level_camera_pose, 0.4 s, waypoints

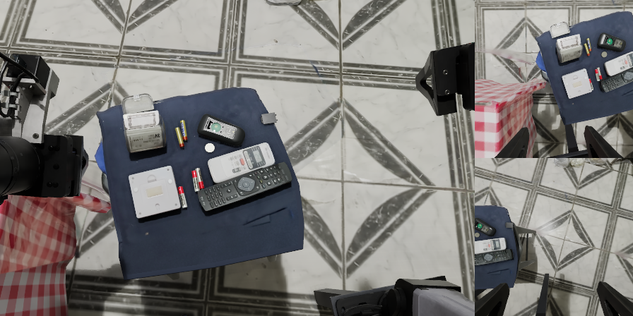R 269 395 236, -7 87 48, 98 -3 19, 92. L -228 452 145, -1 93 36, 100 3 -6, 60. Camera 716, 0 95 31, 100 0 0
R567599309493587548598497519092 L443613286499593536600503494060

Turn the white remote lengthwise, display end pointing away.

L462634294504597523585509447059
